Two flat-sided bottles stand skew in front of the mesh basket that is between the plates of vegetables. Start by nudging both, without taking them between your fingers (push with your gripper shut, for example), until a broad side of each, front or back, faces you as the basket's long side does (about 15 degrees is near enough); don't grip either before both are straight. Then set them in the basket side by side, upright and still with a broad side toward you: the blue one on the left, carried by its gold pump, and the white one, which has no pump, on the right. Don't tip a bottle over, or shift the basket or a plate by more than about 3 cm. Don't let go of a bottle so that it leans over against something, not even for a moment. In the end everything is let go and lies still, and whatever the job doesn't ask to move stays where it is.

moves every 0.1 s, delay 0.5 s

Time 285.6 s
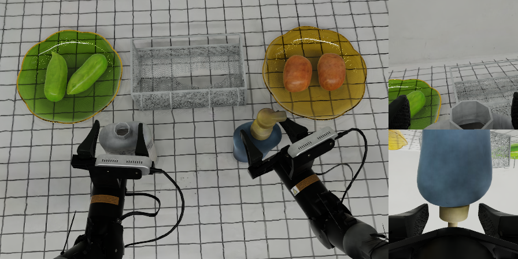C570 R533693322453514587412499453074 L469687320508510599600502492074

R499502501500500499460 L502499501500500498472
R499502501500500499460 L501499501500500498472
R500502500 L502499500
R500495501 L502492501
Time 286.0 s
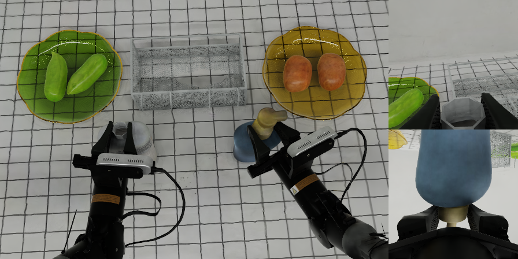C570 R533693322453513587412499453040 L470688320509511599600502491028

R499489501 L501486501
R500473501 L500469501
R500457501 L499453501
R499441502502500502490 L495441501
R497426504506500504490 L490439501
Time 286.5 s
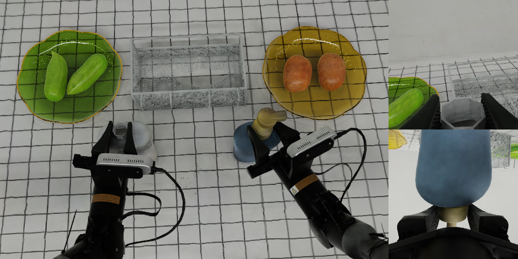C570 R533693322453513587412500453040 L470688320509512599600502491028

R497418506507499505490 L483439501
R498417506507499504490 L479440500
R499430504506500504490 L481451499
R501442503507500504490 L486462499
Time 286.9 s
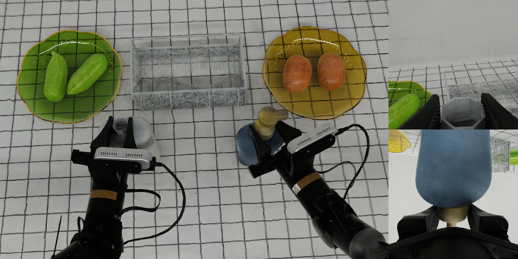C570 R533689322455522586412501453040 L471677320510512599599499490028

R501459501506500504490 L492478499
R501468500506500504490 L497488499
R501472499507500504490 L499492499
R500471500507500504490 L499493499
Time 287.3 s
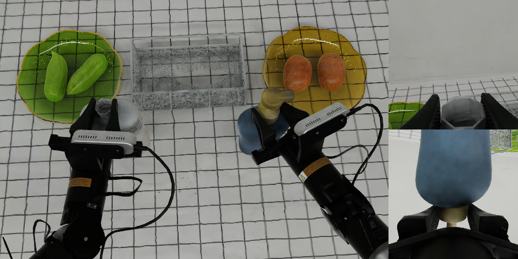C570 R532673324454521586412500453040 L466661321509512599600499491028

R500470500508500504490 L499492499
R500471500508500504490 L499492499
R500474499507499503490 L499493499
R500482500505499503490 L500495500
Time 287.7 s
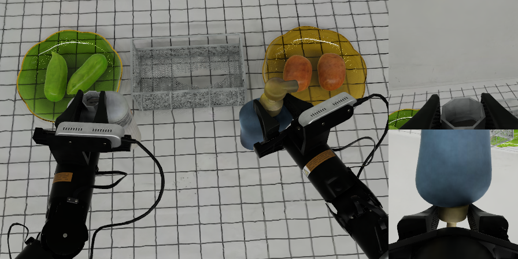C570 R533668324454522586412500453040 L464656321509513599600500491028

R500490500503500502490 L500498500
R499497500
hold
hold
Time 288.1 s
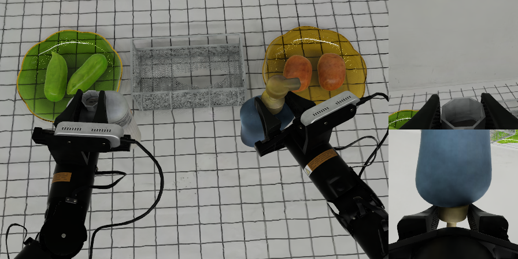C570 R533663324454517587411500454040 L463654320509512599600500491028

R498501499
hold
hold
R496500503
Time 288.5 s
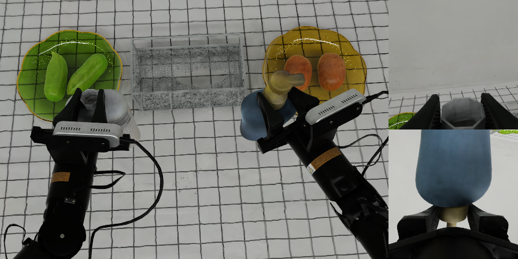C570 R533660325454514588411500454040 L463654320509511599600500491028

R492500507
R481500517
R471502527499501500490
R461504536499502500490
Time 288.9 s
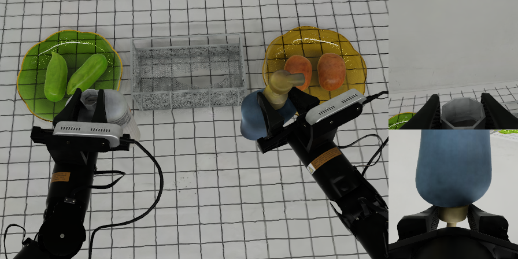C570 R533660325454514588411500454040 L463654320509511599600500491028

R455505542498503499490
R452505544499503499490
R452504544499503499490
R451505544499503499490
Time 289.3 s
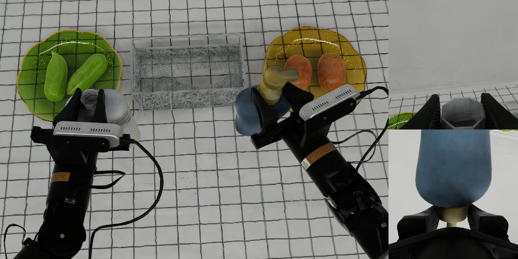C570 R528659328454513588412500453040 L463654320509511599600500491028

R451504544
R452504542499502499490
R453504540
R457505534499500498490
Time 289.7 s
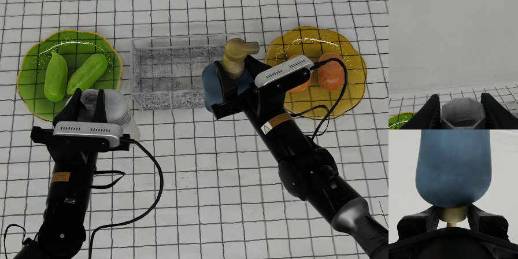C570 R512660342456514589410499456040 L463654320509511599600500491028

R461505529
R466506522498498498490
R469507518498497498490
R476515510499496498490
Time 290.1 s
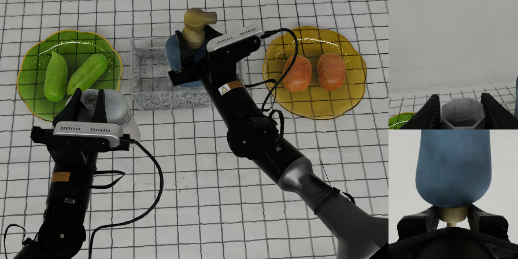C570 R496660357460512591408499460040 L463654320509511599600500491028

R482522505500496498490
R487533500500496499490
R490540498500495499490
R492549496500495499490
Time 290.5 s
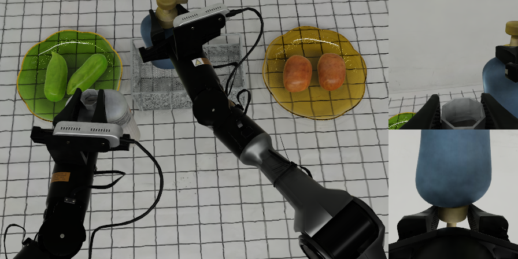C570 R487662366463513592407499463040 L463654320509511599600500491028

R492556496499495498490
R493555496499496498490
R495550497500497498490
R496537497
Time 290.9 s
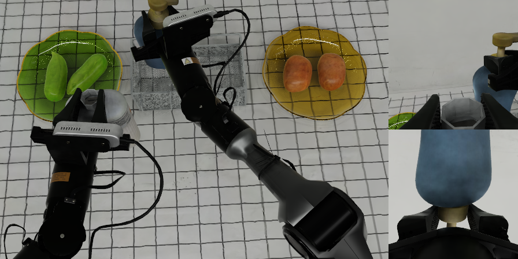C570 R483671369463514592407500463040 L463654320509511599600500491028

R497526497
R497514497
R496516497
R496515497498498498490
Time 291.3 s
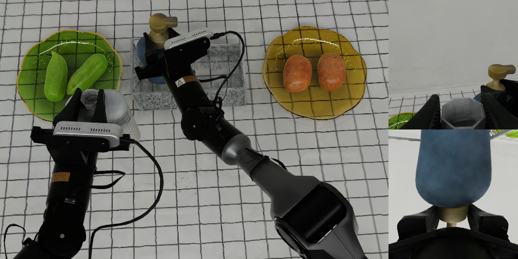C570 R482689368461516591408500461040 L463654320509511599600500491028

R497515497498498498490
R497513496497498498528
R497511497497498498528
R497512497497498497523
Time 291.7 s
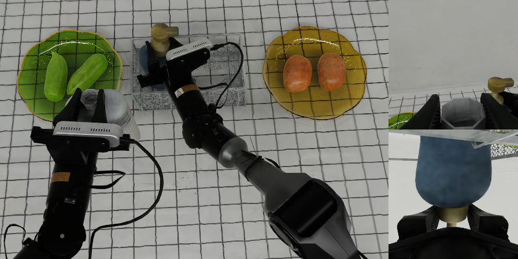C570 R482693368461512591408500461040 L463654320509511599600500491028

R496517496496497497505
R498520490494497496500
R500520484494497496500
R506518472494497496500
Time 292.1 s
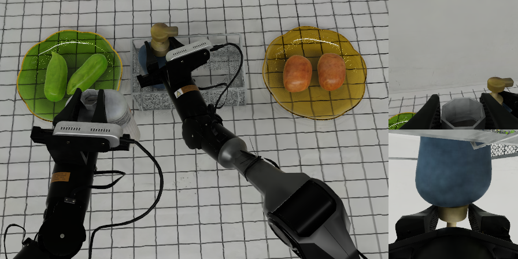C570 R483691368462510592408500462062 L463654320509511599600500491028

R512517462493497496500
R523518457493497496500
R532518456494498496500
R543519457494499496500
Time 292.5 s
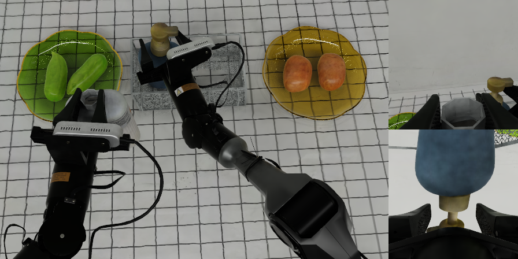C570 R483688367462508592407500462066 L463654320509511599600500491028

R551521459494500496500
R557521461493500496500
R560521462493501496500
R559521461493501496500
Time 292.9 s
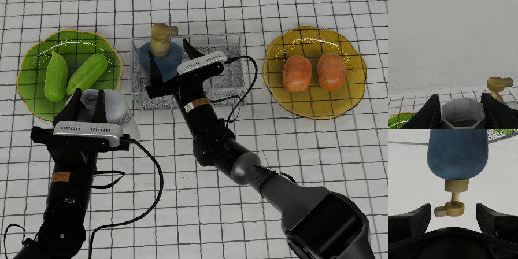C570 R491684356462507592407499462067 L463654320509511599600500491028

R559521461493501496500
R558522460492500496500
R558522460492500496500
R557522460492501496500
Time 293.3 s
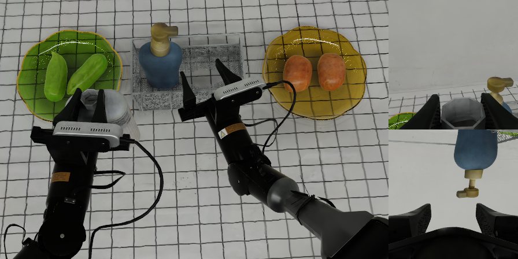C570 R509682344465507593406499465067 L463654320509511599600500491028

R557522460492501496500
R545524467491500496500
R532526474491499497500
R516530483489499497500
